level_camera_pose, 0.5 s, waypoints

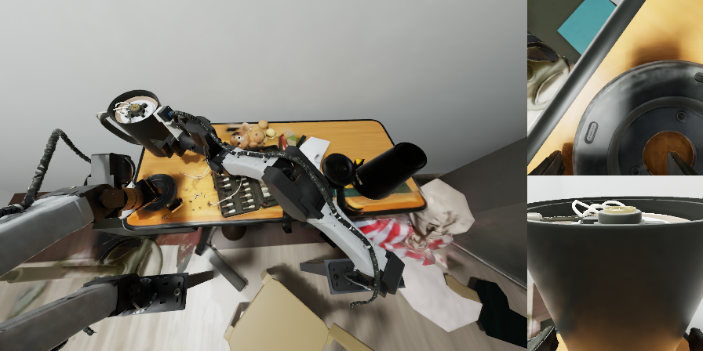R -303 452 375, -91 6 41, 41 0 91, 93. L -360 544 180, -26 91 32, 77 0 64, 72. Camera 562, 3 90 44, 100 -4 0
R424613344409506541541500591093 L410636295474591532577500564072

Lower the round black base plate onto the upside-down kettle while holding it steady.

R424613344409506542542501591093 L410636295473591531576500565030
